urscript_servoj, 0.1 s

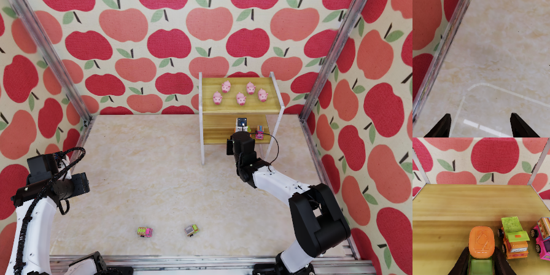R joints 23 92 54 15 22 9, 459 -177 191, 93 -2 -37, -2 -100 1, 28. L joints 23 61 53 -48 3 2, 260 406 177, 53 17 -83, 33 -95 1, 69. Camera -110 -40 890, 63 -1 -78, -2 -100 0
servoj([0.4050, 1.6120, 0.9445, 0.2610, 0.3921, 0.1614]) # right
rq_move(177) # right
servoj([0.4029, 1.0647, 0.9257, -0.8427, 0.0455, 0.0388]) # left
rq_move(65) # left

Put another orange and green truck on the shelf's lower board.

servoj([0.3869, 1.6802, 0.9766, 0.3260, 0.3642, 0.1435]) # right
rq_move(189) # right
